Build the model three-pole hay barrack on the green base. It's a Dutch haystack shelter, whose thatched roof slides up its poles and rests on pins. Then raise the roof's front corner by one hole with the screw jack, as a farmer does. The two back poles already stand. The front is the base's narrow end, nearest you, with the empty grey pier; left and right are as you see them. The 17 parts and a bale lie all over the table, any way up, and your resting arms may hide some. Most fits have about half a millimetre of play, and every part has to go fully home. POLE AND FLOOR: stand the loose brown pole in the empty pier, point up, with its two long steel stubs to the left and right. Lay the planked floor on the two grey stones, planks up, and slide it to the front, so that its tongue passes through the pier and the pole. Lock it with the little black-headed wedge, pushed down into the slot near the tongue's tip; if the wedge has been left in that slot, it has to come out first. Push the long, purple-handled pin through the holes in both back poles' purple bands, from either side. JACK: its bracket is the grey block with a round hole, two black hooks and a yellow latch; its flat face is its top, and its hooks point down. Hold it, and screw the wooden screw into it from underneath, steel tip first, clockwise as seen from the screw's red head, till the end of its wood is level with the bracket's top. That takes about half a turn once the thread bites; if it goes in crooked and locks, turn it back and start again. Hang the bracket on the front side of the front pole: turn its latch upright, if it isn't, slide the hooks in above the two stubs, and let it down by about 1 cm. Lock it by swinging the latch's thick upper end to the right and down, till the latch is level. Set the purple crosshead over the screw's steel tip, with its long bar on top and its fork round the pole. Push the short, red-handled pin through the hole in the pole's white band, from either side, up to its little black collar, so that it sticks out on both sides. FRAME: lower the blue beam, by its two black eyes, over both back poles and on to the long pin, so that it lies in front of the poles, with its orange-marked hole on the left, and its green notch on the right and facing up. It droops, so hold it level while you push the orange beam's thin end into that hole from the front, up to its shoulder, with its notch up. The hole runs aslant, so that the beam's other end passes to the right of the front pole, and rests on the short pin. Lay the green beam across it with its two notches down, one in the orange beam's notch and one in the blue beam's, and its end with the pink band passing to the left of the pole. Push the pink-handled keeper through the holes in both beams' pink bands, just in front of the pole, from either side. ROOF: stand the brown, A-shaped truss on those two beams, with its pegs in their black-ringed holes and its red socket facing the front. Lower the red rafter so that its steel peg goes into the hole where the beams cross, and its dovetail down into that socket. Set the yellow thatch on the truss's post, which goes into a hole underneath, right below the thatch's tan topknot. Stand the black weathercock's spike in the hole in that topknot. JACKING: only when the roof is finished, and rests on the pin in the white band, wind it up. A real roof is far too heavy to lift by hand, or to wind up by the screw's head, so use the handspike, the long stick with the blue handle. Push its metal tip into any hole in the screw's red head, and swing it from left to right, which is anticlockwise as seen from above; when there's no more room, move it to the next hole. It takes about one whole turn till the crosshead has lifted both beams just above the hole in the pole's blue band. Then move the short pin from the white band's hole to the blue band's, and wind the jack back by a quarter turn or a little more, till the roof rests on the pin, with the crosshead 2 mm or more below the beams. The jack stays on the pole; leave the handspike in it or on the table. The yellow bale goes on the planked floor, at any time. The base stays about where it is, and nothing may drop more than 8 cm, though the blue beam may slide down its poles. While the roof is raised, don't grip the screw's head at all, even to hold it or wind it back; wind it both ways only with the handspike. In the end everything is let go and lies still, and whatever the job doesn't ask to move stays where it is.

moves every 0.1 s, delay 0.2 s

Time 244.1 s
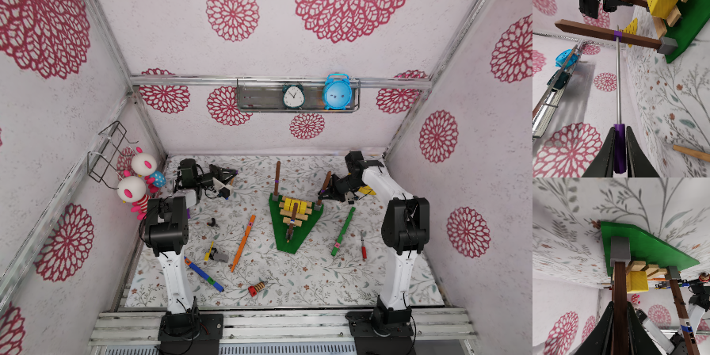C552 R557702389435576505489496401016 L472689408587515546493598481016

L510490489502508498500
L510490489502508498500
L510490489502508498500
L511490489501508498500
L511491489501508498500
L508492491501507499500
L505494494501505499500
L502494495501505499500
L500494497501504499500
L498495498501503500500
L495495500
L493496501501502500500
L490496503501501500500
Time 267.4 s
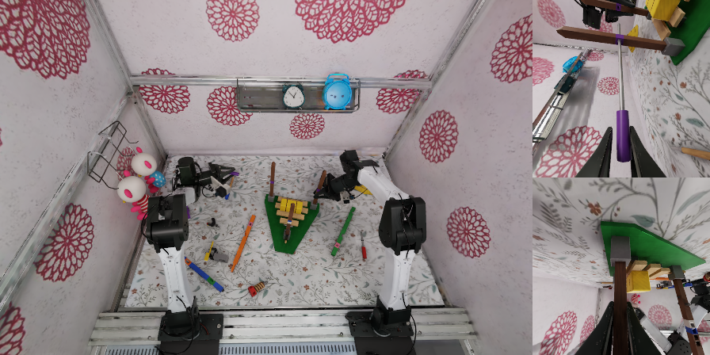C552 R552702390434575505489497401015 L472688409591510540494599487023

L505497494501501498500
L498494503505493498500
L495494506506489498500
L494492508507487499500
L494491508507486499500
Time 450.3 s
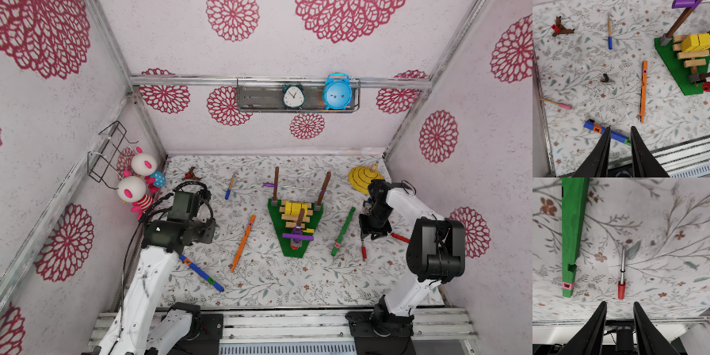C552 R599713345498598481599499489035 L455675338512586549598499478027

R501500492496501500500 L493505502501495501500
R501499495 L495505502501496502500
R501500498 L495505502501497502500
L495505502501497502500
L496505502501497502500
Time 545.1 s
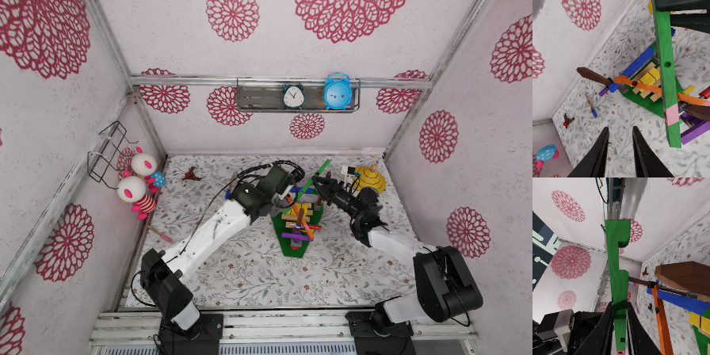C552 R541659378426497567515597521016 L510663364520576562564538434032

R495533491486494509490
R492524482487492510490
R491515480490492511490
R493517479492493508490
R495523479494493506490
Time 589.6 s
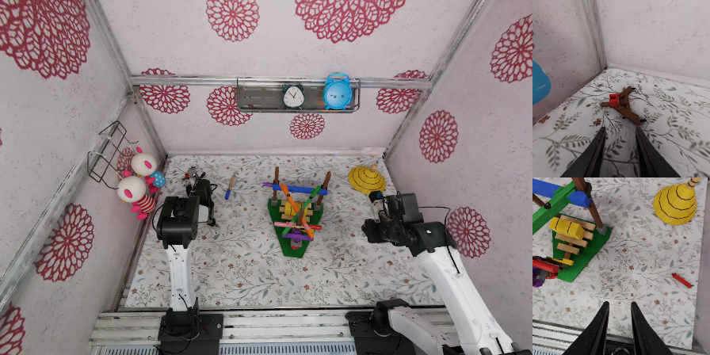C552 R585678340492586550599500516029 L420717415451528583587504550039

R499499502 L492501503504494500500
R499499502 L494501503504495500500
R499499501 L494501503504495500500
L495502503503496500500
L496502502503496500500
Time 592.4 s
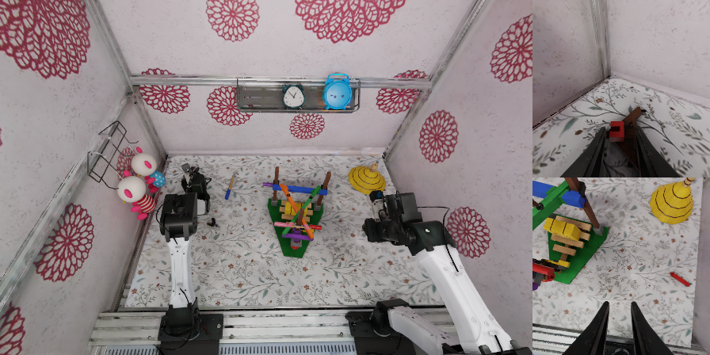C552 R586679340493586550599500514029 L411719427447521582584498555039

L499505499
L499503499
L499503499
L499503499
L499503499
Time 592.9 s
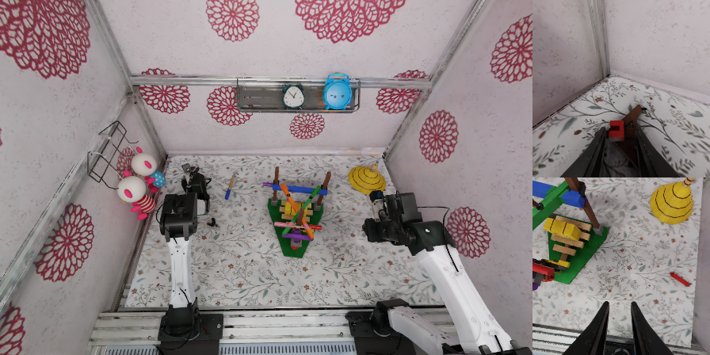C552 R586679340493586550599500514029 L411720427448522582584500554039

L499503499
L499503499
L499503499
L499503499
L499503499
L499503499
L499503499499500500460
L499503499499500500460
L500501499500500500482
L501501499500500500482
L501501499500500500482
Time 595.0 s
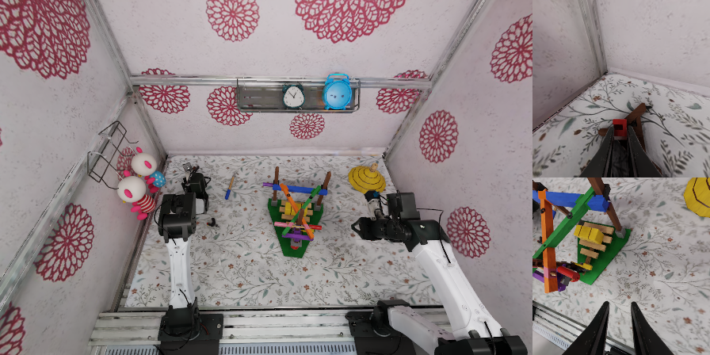C552 R577684343464582544593530520029 L412720427453527584588506548019

R483506502498496530500 L573395514517533512490
R486501500499496524500 L576397508517533513490
R490498499500497517500 L574402499518533514490
R494500499499498513500 L572402493519532514490
R495501497499499509500 L571400485521531515490
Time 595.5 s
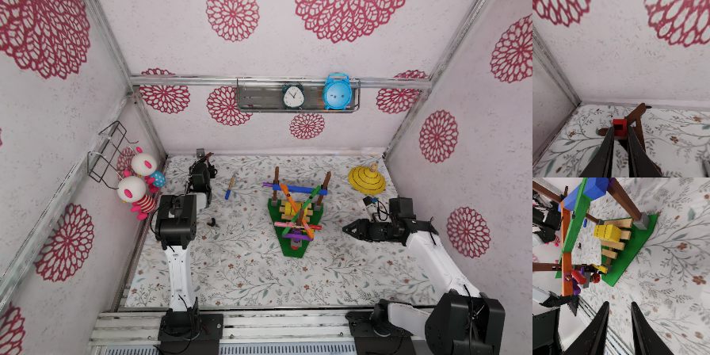C552 R572692345435567536575564516029 L433696433481517597598515516019

R495500497499498507500 L572397480523531515490
R495499498499498505500 L572396472525531515490
R496499498499498505500 L571396467526531516490
R497499498500499504500 L568399459528530516490
R497499498500499504500 L567401453529529516490
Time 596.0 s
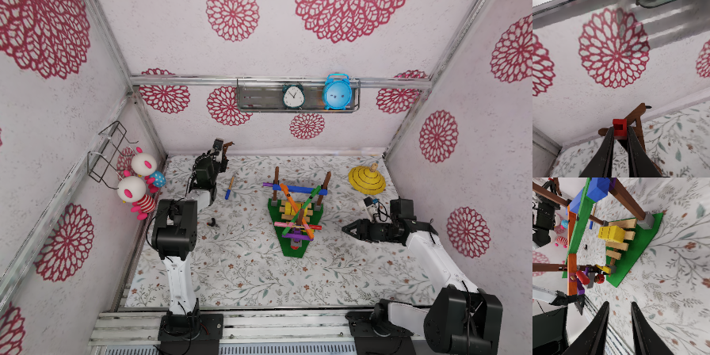C552 R571692345431563535571569516029 L456673430516503599594531484019

R497499498500499503500 L564405445530529516490
R498499498 L562407440531528516490
L559409432533528517490
L556411427535527517490
L555422422538526520490
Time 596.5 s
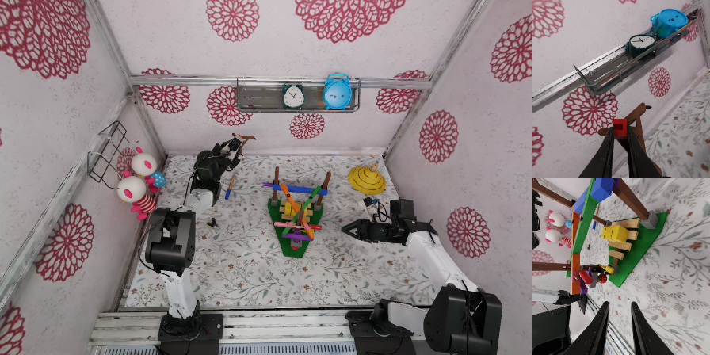C552 R571692344429561535569571517029 L479649417549488586576555465019

L553433421539524522490
L557461428539522524490
L561483436537520525490
L562509446534519524490
L560525453532518524490
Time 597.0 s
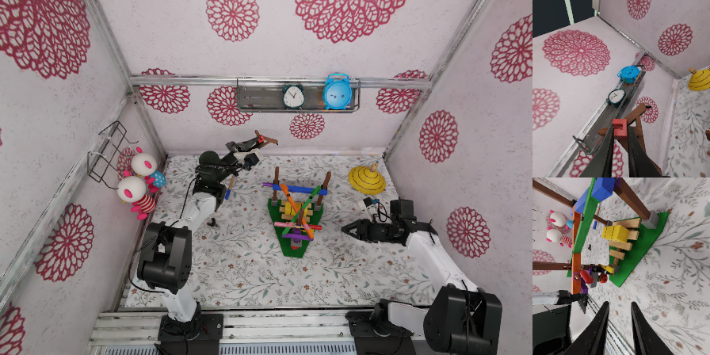C552 R571692344428561534568571517029 L500633395577479560546584470019

L555535457532518521490
L553544460530518520490
L549542458527517515490
L546533456526517511490
L532522464521513505490
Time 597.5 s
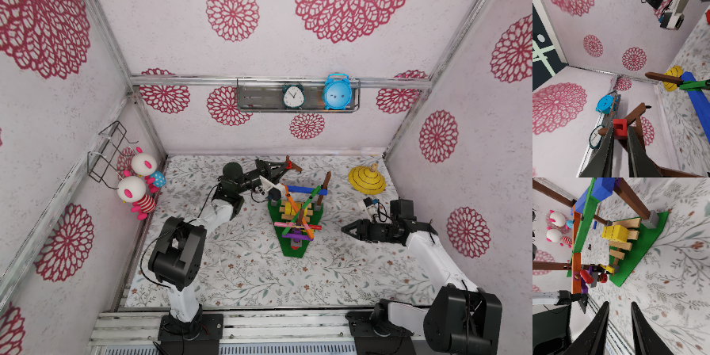C552 R571692344428561534568571517029 L523651381593490534514599491019

L520516475516509501490
L509513484511505499490
L504510490508503498490
L503505491505503498490
L503502492504503498490
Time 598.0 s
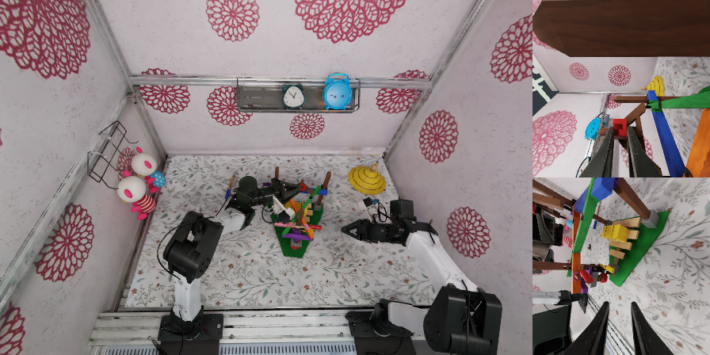C552 R571692344428561534568571517029 L534667372598496521503600503019

L503497492503502498490
L503496492502502498490
L503496493
L502496494
L502496494
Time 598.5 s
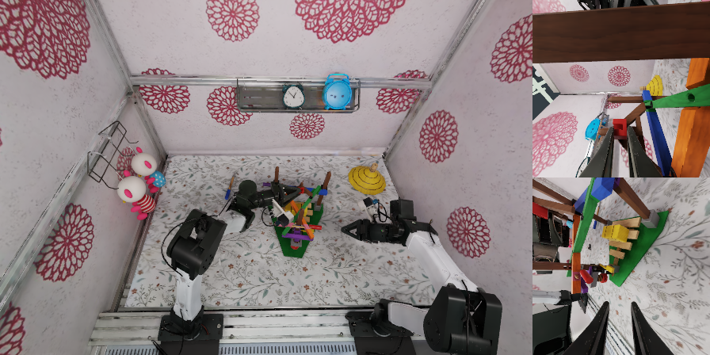C552 R571692344428561534568571517029 L534670371598495521504600506019

L503496493
L502496494
L502496495
L502496496
L502495497
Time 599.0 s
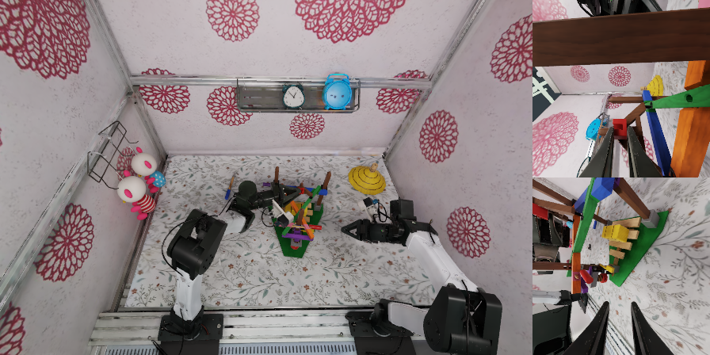C552 R571692344428561534568571517029 L534670371598495521504600507019

L500495499
L500495499
L500495499
L500495499
L500495499
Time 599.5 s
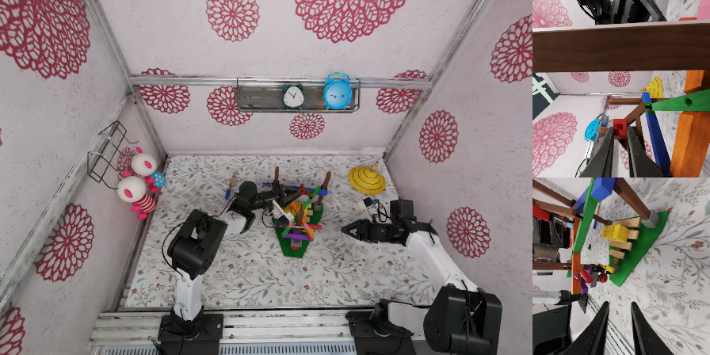C552 R571692344428561534568571517029 L534670370598495520504600505019

L500495499
L500495499
L500495499
L500495499
L500497500
L500499500
hold
L500499499502501500490
L500502500
L500505501
L499509502500500501490
L499513504
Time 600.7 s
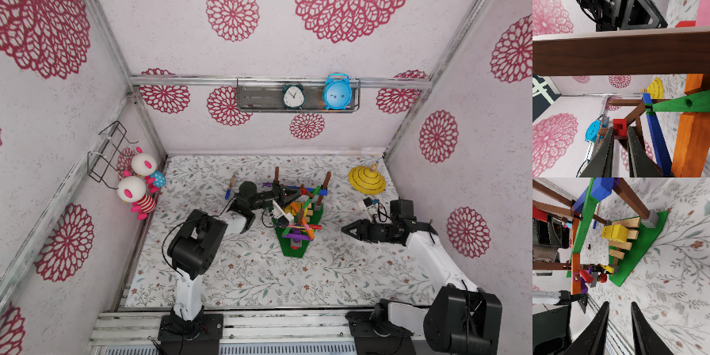C552 R571692344428561534568571517029 L534670370598494519505600506019

L499514504
L499513505
L499514505498498502490
L499515505498498502490
L499515505498498502490
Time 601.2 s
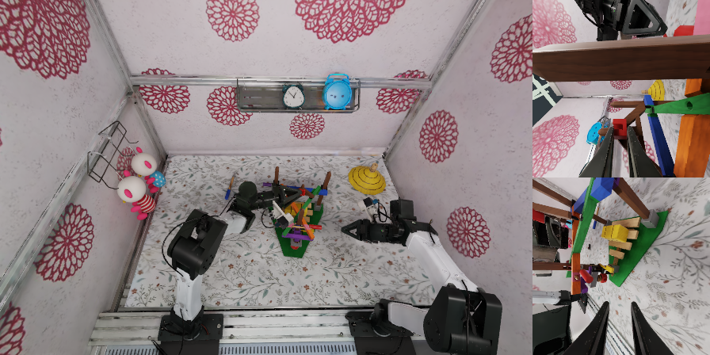C552 R571692344428561534568571517029 L534669369598493517505600507019

L499515505498498502490
L499514505498498502490
L499512505
L500512504497499502490
L500512504497499502490
L500511503496499502490
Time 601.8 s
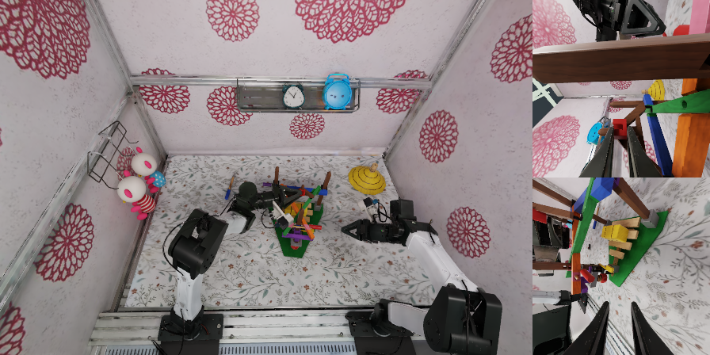C552 R571692344428561534568571517029 L534670369598493517505599509019

L500511503496499502490
L501511503495499502490
L501510502495499502490
L500509502496499502490
L500509503496499502490
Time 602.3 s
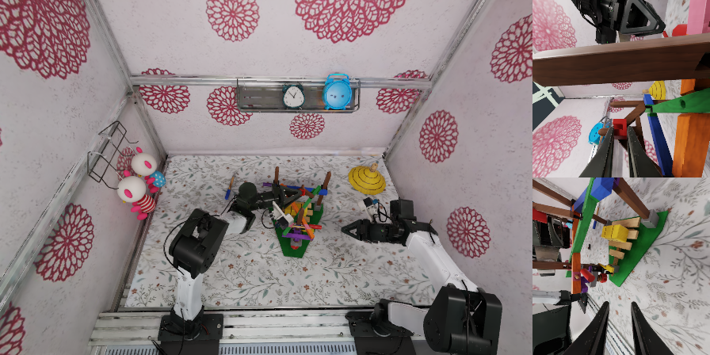C552 R571692344428561534568571517029 L534670369598493517506599510019

L500509502496500502490
L501509501496500502490
L501509501496500502490
L500509501496500502490
L500509502496500502490
L500509501496500502490
L501509501496500502490
L501509501496500502490
L500508503494500502490
L499507504492499502490
L499504505492499502490
L499502505492499502490
L498498505493499501490
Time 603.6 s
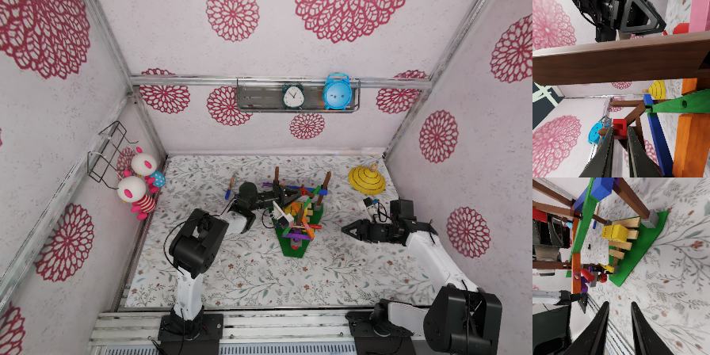C552 R571692344428561534568571517029 L535670370598493518505599510019

L497494505495499501490
L497494504496499500490
L497494503497499500490
L496494502497499500490
L496494502
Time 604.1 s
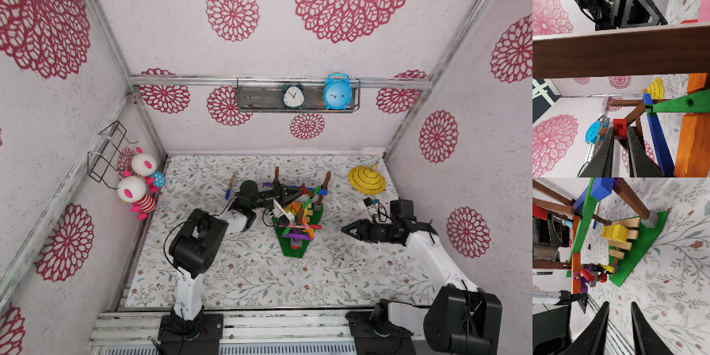C552 R571692344428561534568571517029 L535670371598494518505600507019

L496494502
L496494502
L496494502
L496494502
L496494502
L496494502
L496494502
L496494502
L496494502
L496495502
L495496502497499500490
L494496503497498500490
L494497503497498500490
L494499503496498500490
L494501503496498501490
L494501503496498501490
L494501503496498501490
L494501503496498501490
L494501503496498501490
L494501503496498501490
L494501503496498501490
L494500503496498501490
L494501503496498501490
L494501503496498501490
L494501503496498501490
L494501503496498501490
L494501503496498501490
L494501503496498501490
L493501503496498501490
L493501503496498501490
L492501504496498501490
L492501504496498501490
L492501504496498501490
L492501504496498501490
L492501503496498501490
L492501504496498501490
L492501504496498501490
L492501504496498501490
L492501504496498501490
L492501504496498501490
L492501504496498501490
L492501504496498501490
L492501504496498501490
L492501504496498501490
L492501504496498501490
L490503505496497501490
L489505506495497501490
L491505505495498501490
L493505504495498501490
L495505503496498501490
L496505503496499501490
L496505503496499501490
L496505503496499501490
L496505503496499501490
L496505503496499501490
L496505503496499501490
L496505503496499501490
L496505503496499501490
L496505503496499501490
L496505503496499501490
L496505503496499501490
L496505503496499501490
L496505503496499501490
L496505503496499501490
L496502503495499501490
L496500503494499502490
L496495503495499502490
L496490502496499501490
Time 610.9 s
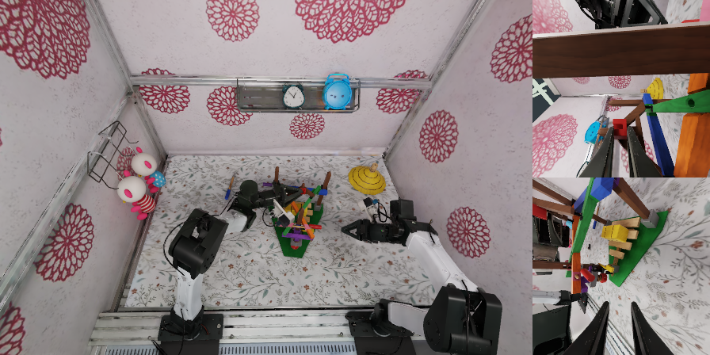C552 R571692344428561534568571517029 L535670371598495518504600506019

L496486501499499500490
L496481500502499498490
L496484500503500498490
L496486500503500498490
L496491500
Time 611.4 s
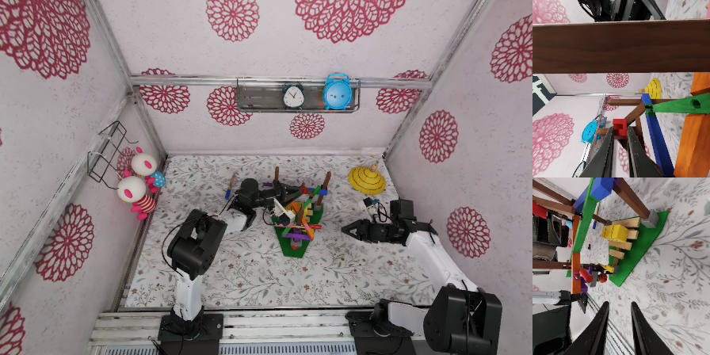C552 R571692344428561534568571517029 L535670371598497519503600503019

L496495500501500499490
L496494500
L496494500
L496494500
L496494500
L496494500
L496494500
L496494500
L496495500
L497495499
L498494499
L501488499505500498490
L501487499506500497490
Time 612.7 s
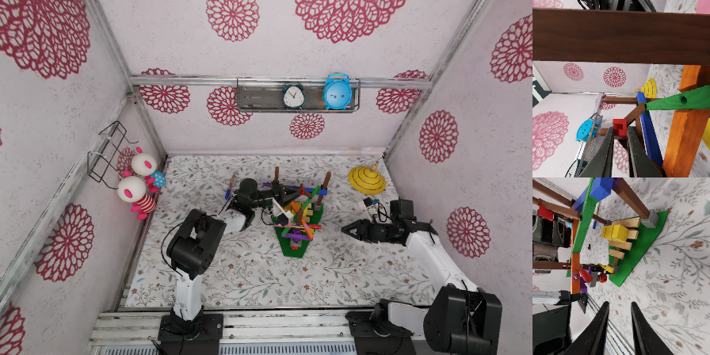C552 R571692344428561534568571517029 L534672372598499519501600498019

L501487499506500497490
L501489499506500498490
L501491499507499498490
L501493499507499498490
L501496499506499498490
L501499499505499499490
L501502498503499499490
L501502499
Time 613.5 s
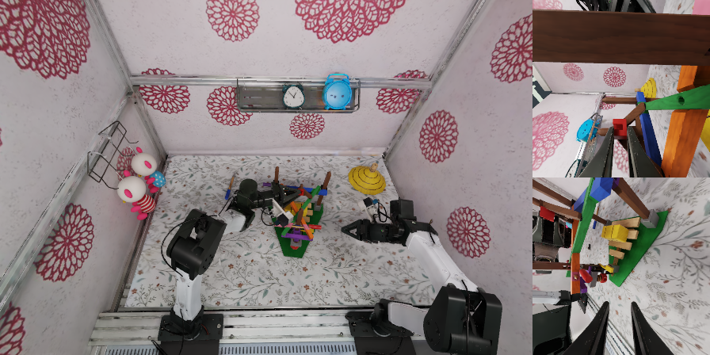C552 R571692344428561534568571517029 L534672371598499519501600499019

L501502499
L501502500
L501502500
hold
hold
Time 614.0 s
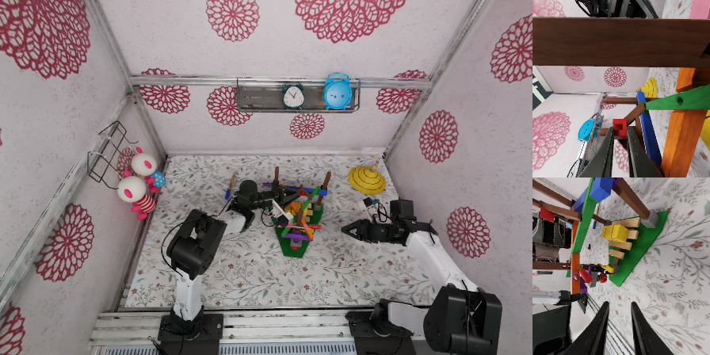C552 R571692344428561534568571517029 L534673371598498520502600500019

L501502500
hold
hold
hold
hold
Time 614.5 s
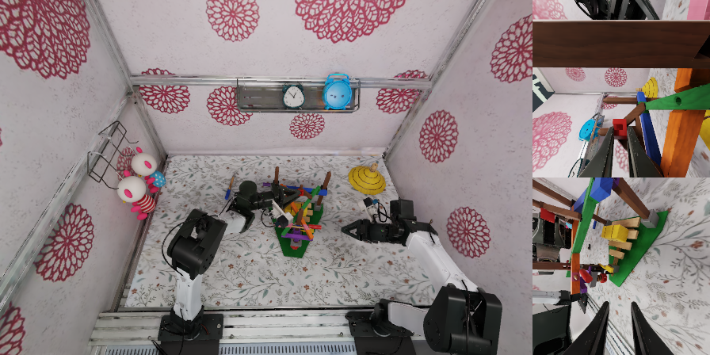C552 R571692344428561534568571517029 L534673371598498520502600502019

hold
hold
hold
L500498500
L500496500501501500490
L500497499501501500516
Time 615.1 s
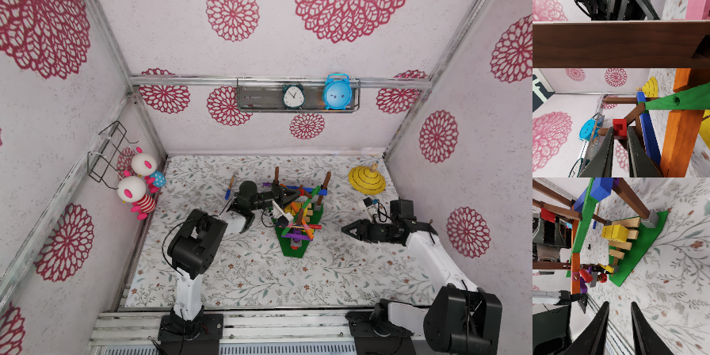C552 R571692344428561534568571517029 L534673371598497520502600502019

L500496499501501500516
L500497499501501500514
L500496498
L500495497
L500495497
L493494493502504499500
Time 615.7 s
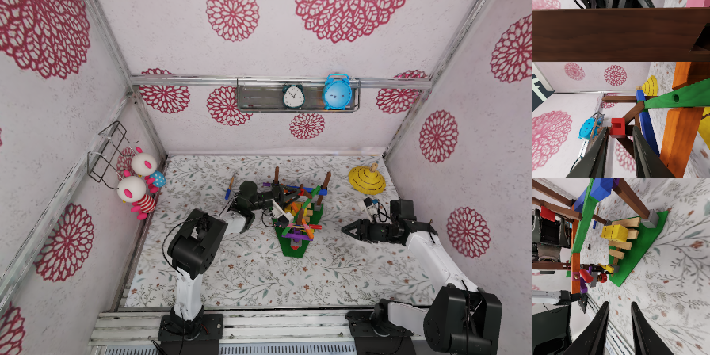C552 R571692344428561534568571517029 L534673372598498522502600502033

L486492488503506499500
L477493488502504499500
L472490488503503498500
L475486489503502498500
L480479489505502497500
L487476490506502497500
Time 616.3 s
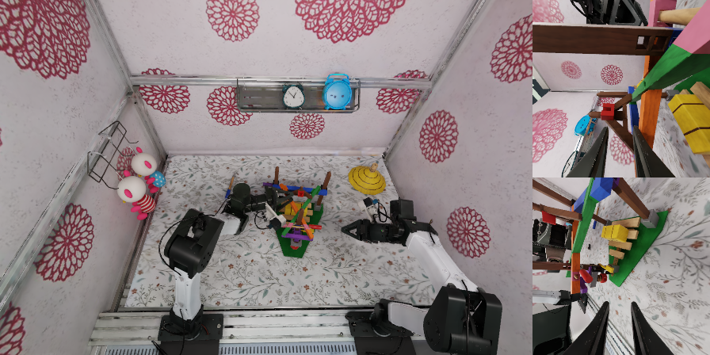C552 R571692344428561534568571517029 L527678371598501521500600498033

L490478492505502497500
L493480493504502497500
L496481493504502498500
L498481493504502498500
L499480493504502498500
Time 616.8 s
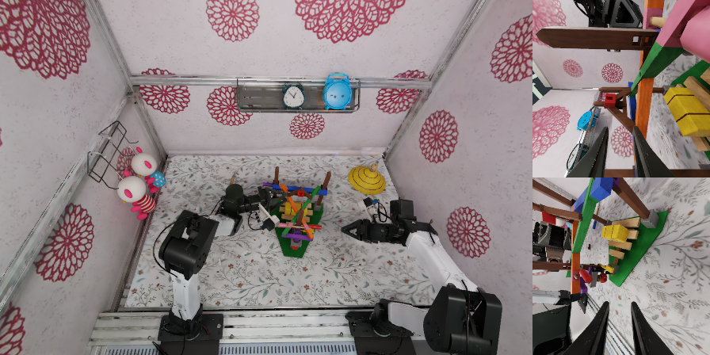C552 R571692344428561534568571517029 L522678370598500522500600499033

L499481493504502498500
L499481493504502498500
L499484494503502498500
L499491496
L499498498
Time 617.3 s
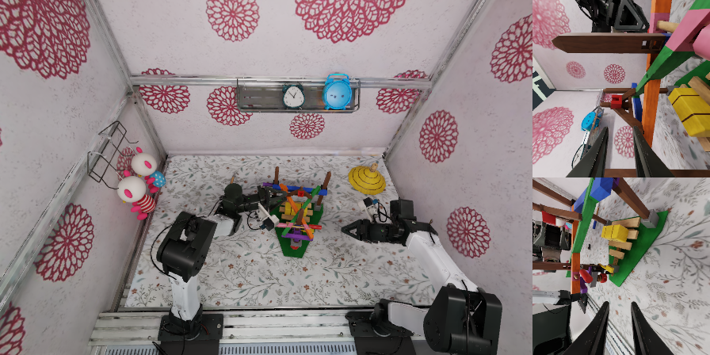C552 R571692344428561534568571517029 L522674369598498521501600502033

hold
hold
hold
hold
hold
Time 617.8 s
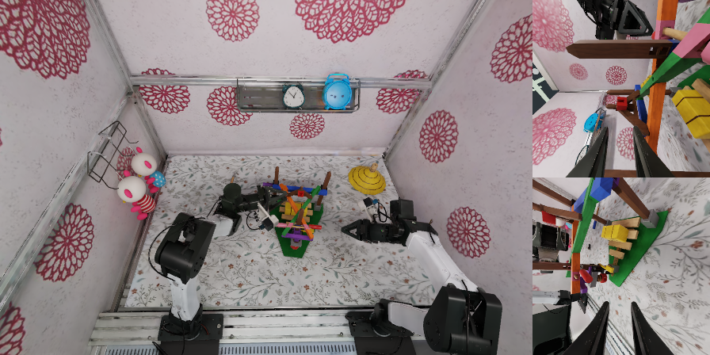C552 R571692344428561534568571517029 L521673368598497520502600502033

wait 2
R520513504503494481506 L489500516487491501500
R541525509507487462506 L478499532474483503500
R558526515507481452500 L467490538464476501500
R565522515506477450500 L461479538459472498500
R571516515502474451500 L463486529455472496500
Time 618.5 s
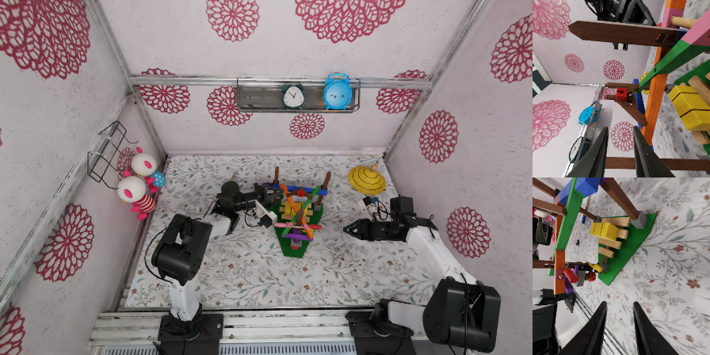C552 R576696346438572533579557523034 L517672373596501528501599490033

R574512513499472452500 L465498521451472495500
R576512511495470453500 L464514512448471494500
R577513509492469453500 L462522505447470494500
R574517499485468456500 L458522497449467494500
R571520490480467458500 L455520491450466493500
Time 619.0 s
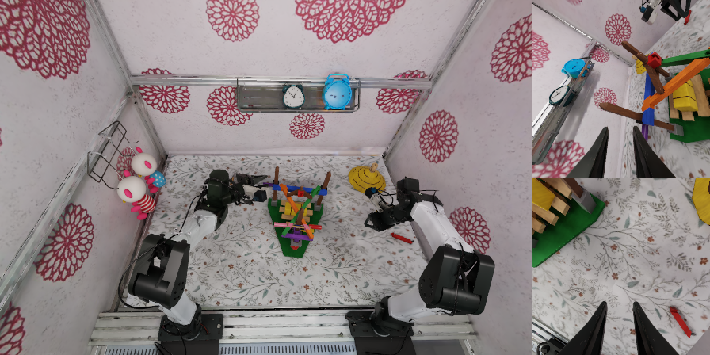C552 R602702356478594525586507550034 L503667381582518554518581445033

R567519484475468463500 L452519483453464493500
R564516483473469468500 L450519477454463494500
R555511486475474474500 L448520468456461495500
R547508488477478479500 L446520461457459495500
R534504490481483485500 L444519450459457497500
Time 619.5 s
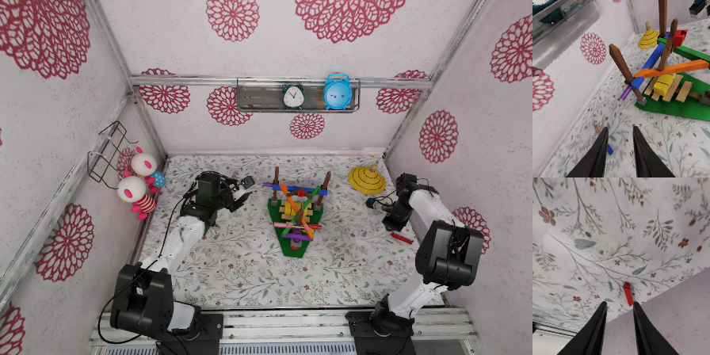C552 R627711356516599503560488579034 L485673376559547566553539425033

R526501492485487489500 L442518443461456498500
R518499492489492492500 L443513438465457499500
R512499493491495495500 L444509435469458500500
R508499494493497496500 L453503441476464501500
R506499494494498497500 L460498447482470502500
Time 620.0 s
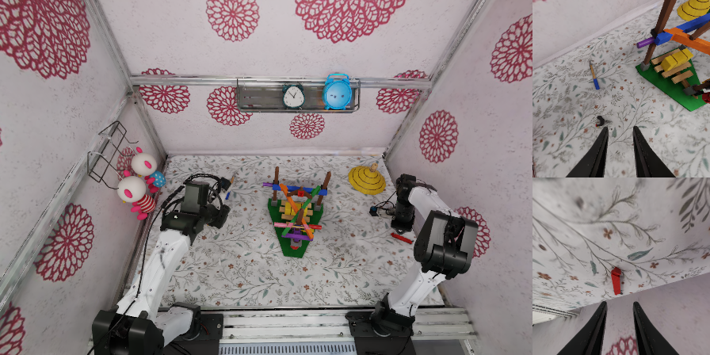C552 R638714354531595492545493589034 L465677357528574561588505452033

R504498493495498498500 L471497461487478502500
R504498493495499498500 L479498471491484503500
R503498493495499498500 L487497482494490502500
R503498493496499498500 L492495489497494502500
R503499494496499499500 L495494495499497502500
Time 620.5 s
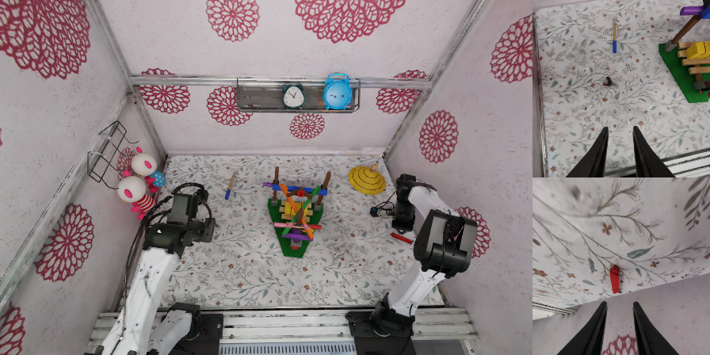C552 R639714354532594490543494590034 L453677340510585552598499482033

R502499496 L496493498
R501500498 L497493500
L498493500
L498493500
L499494500
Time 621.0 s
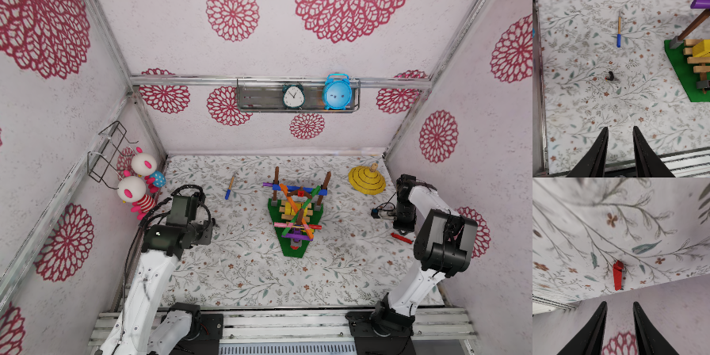C552 R640714353534593487542497591034 L452678338508586551599499486033

L499497500
hold
hold
hold
hold
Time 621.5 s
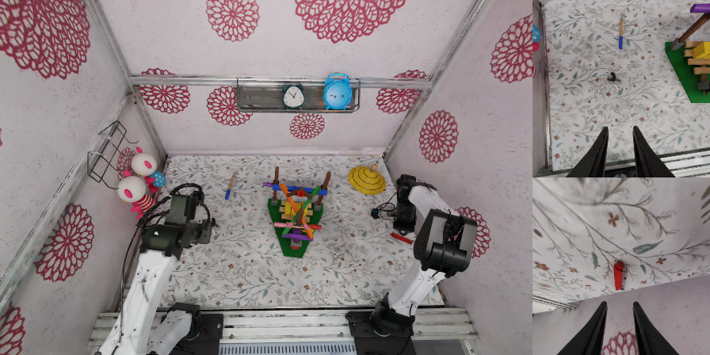C552 R640714353534593487542498591034 L451676338507586551599500487033

hold
R505512502503499499500
R511525504505498499500
R512532498503499499500
R511532493500500500500
R508524496
R506517499
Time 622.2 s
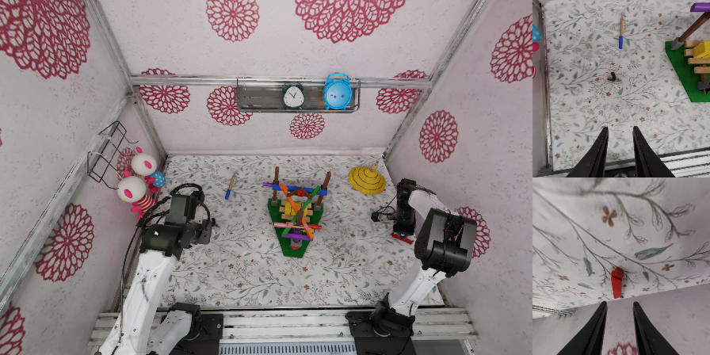C552 R642720352534593488542497591034 L451676338507586551599500487033

R504512497501500500500
R502511494500501500500
R501509493
R500507495
R501506496
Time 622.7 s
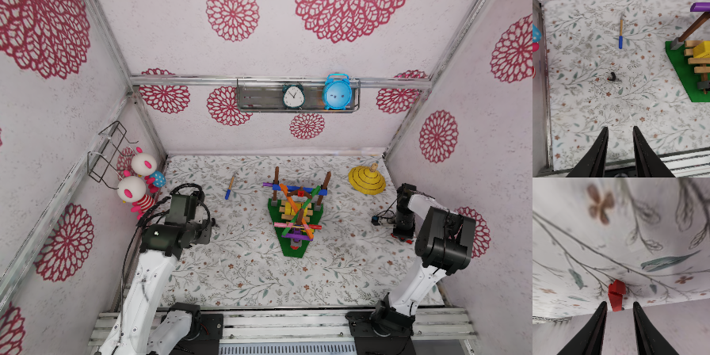C552 R644725351534593488542497591034 L451676338507586551599500487033

R500505496
R500505495
R500505495
R500504496
R501502498
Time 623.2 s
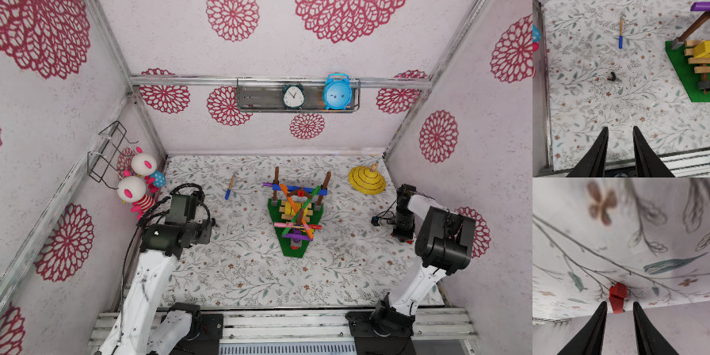C552 R644726351534593488542497591034 L451676338507586551599500487033

R501502499
R500502499
hold
R501502499
hold
hold
R500502499
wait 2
R501502499500500500465
R501502499500500500465
R501501502501500500486
R500501503501500501486
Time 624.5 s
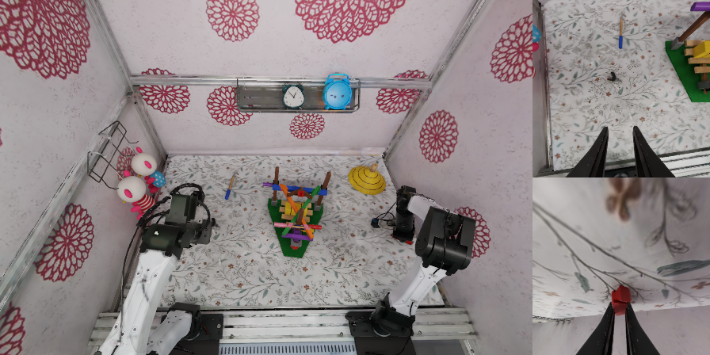C552 R644726349534593486542499591014 L451676338507586551599500487033

R500501503501500501486
R500501503
R500501503
R501501502
R501501502
R501501502
R501501502
R501501502
R501501502
R501501502
R501501502
R501501502
R501501502
R500501502
R502485496500507498490
R503469489499514495490
R485464489503516495490
R464461490506516495490
R448475493506509497490
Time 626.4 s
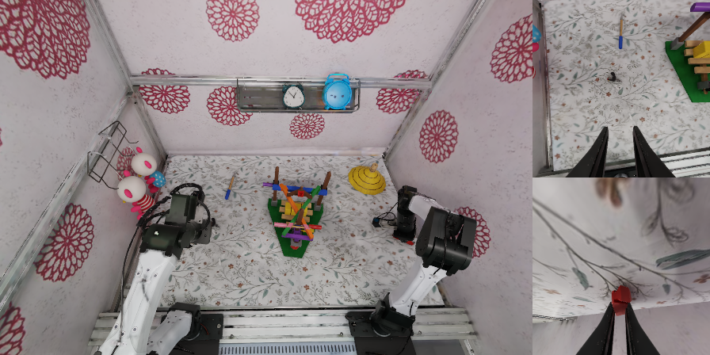C552 R644725348534593484548498588014 L451676338507586551599500487033

R440491495504503499490
R457506492500501500490
R474512491498501500490
R489509495
R495509496500502500490
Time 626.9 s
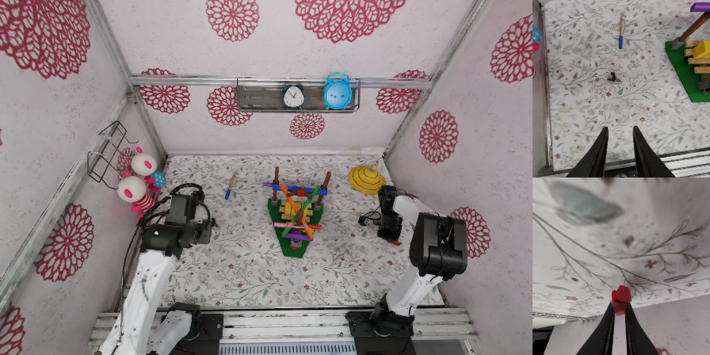C552 R627722346535592486551493586014 L451676338507586551599500487033

R496508495498502500490
R495506494497501500490
R495502495
R495502495
R495502495
